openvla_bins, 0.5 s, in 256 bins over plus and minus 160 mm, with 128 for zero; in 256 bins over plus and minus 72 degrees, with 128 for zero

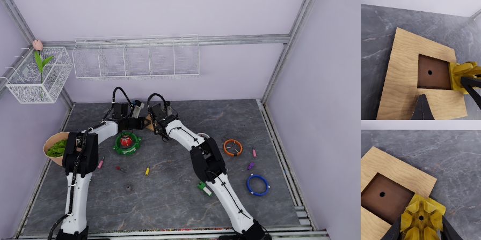R -56 17 1072, 10 -7 99, 99 0 -10, 48. L -169 12 1093, 67 -2 74, 74 3 -67, 0. Camera 888, -1 -63 -78

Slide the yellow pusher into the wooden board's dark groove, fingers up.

126 124 129 129 128 128 11 128 128 128 127 128 128 0
